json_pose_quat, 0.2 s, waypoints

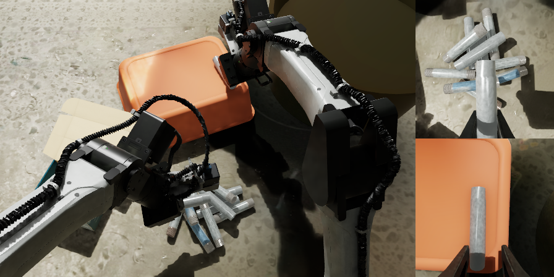R 531 -71 132, 45 19 -87, 41 -91 1, 38. L 219 52 104, 8 -38 -92, -97 -25 2, 20. Camera 0 4 720, 51 -2 -86, -1 -100 1
{"right": {"position": [0.531, -0.071, 0.132], "rotation": [0.049, -0.946, -0.201, -0.249], "gripper": 0.038}, "left": {"position": [0.219, 0.052, 0.104], "rotation": [0.128, 0.775, -0.601, 0.148], "gripper": 0.020}}

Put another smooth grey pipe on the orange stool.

{"right": {"position": [0.500, -0.082, 0.165], "rotation": [0.065, -0.929, -0.232, -0.280], "gripper": 0.039}, "left": {"position": [0.233, 0.065, 0.118], "rotation": [0.107, 0.834, -0.528, 0.122], "gripper": 0.000}}
